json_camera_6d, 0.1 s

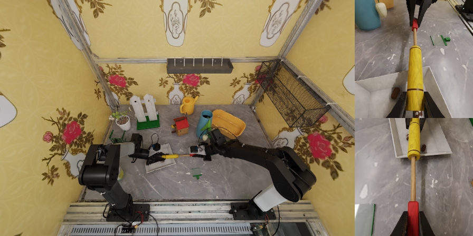R 100 217 779, -71 39 59, -9 -88 48, 13. L -85 233 781, 90 26 36, 5 74 -67, 21. Camera 802, -1 -64 -77
{"right": {"position": [0.100, 0.217, 0.779], "rotation": [-0.701, -0.285, -0.654, -0.087, -0.876, 0.475], "gripper": 0.013}, "left": {"position": [-0.085, 0.233, 0.781], "rotation": [0.440, -0.616, -0.653, 0.052, 0.744, -0.667], "gripper": 0.021}}

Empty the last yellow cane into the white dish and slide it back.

{"right": {"position": [0.084, 0.215, 0.772], "rotation": [-0.657, -0.292, -0.695, -0.110, -0.875, 0.471], "gripper": 0.000}, "left": {"position": [-0.075, 0.233, 0.779], "rotation": [0.432, -0.608, -0.666, 0.040, 0.750, -0.660], "gripper": 0.000}}
